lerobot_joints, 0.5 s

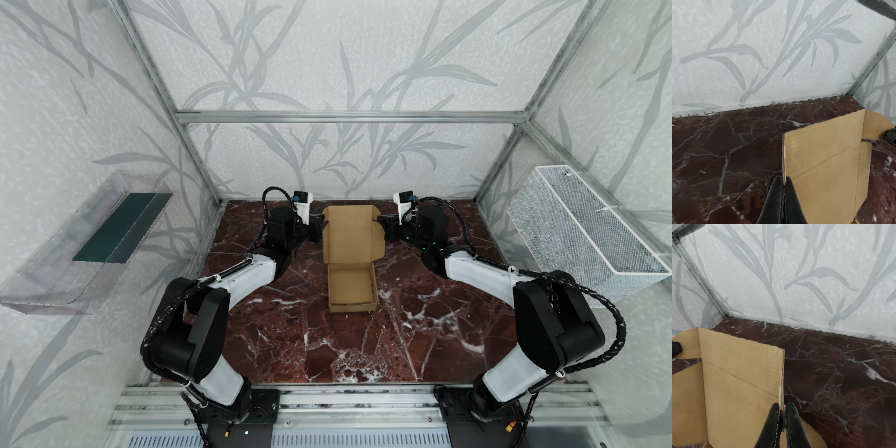R joints 20 99 58 23 -18 12, 465 -87 203, 75 59 -29, 51 -81 -30, 1. L joints -17 97 56 24 15 -14, 464 103 210, 79 -54 -27, -47 -83 30, 1. Camera -49 60 798, 64 0 -77, -1 -100 0
{"right_j1.pos": 19.9, "right_j2.pos": 98.5, "right_j3.pos": 58.3, "right_j4.pos": 23.1, "right_j5.pos": -17.6, "right_j6.pos": 12.5, "right_grip.pos": 1, "left_j1.pos": -17.5, "left_j2.pos": 96.7, "left_j3.pos": 56.5, "left_j4.pos": 23.8, "left_j5.pos": 15.2, "left_j6.pos": -13.8, "left_grip.pos": 2}

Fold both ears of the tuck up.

{"right_j1.pos": 32.5, "right_j2.pos": 96.5, "right_j3.pos": 62.5, "right_j4.pos": 12.0, "right_j5.pos": 16.3, "right_j6.pos": 13.3, "right_grip.pos": 0, "left_j1.pos": -30.4, "left_j2.pos": 96.4, "left_j3.pos": 61.3, "left_j4.pos": 11.6, "left_j5.pos": -19.0, "left_j6.pos": -14.7, "left_grip.pos": 0}
